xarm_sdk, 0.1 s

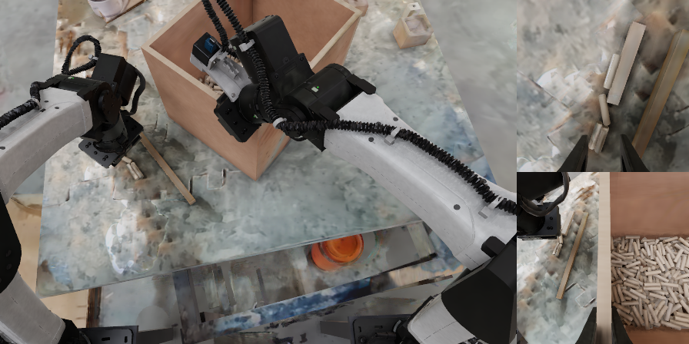R 372 21 221, 42 52 -74, 77 -64 -1, 10. L 375 248 59, 14 19 -97, 80 -61 0, 29. Camera 45 -10 741, 37 -4 -93, -4 -100 2
right.set_servo_cartesian([372.3, 21.4, 220.8, -179.5, -42.0, 49.9])
right.set_gripper_position(94)
left.set_servo_cartesian([374.5, 247.7, 59.4, -180.0, -13.5, 52.7])
left.set_gripper_position(264)

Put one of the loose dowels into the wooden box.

right.set_servo_cartesian([373.1, 20.5, 216.9, -179.5, -41.2, 49.5])
right.set_gripper_position(0)
left.set_servo_cartesian([375.8, 247.5, 30.0, -180.1, -13.8, 52.9])
left.set_gripper_position(269)
